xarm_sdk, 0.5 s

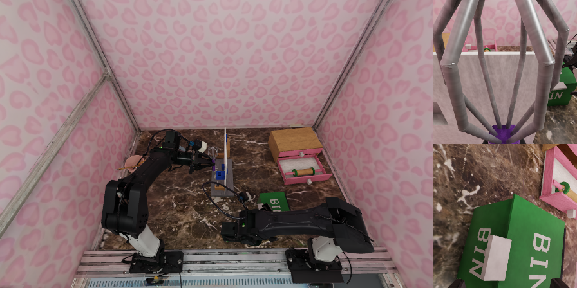R 150 -113 128, 65 -37 -67, 23 -74 64, 65. L 319 82 235, -4 -98 -21, -100 3 1, 17. Camera -114 59 873, 64 1 -77, -1 -100 -2
right.set_servo_cartesian([149.8, -113.3, 128.3, 136.2, -22.9, 37.7])
right.set_gripper_position(607)
left.set_servo_cartesian([318.7, 82.2, 235.3, 176.1, -77.8, -88.1])
left.set_gripper_position(161)

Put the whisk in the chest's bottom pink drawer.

right.set_servo_cartesian([149.4, -120.2, 130.2, 134.9, -21.3, 37.6])
right.set_gripper_position(611)
left.set_servo_cartesian([318.7, 82.2, 235.3, 176.8, -77.8, -88.8])
left.set_gripper_position(37)
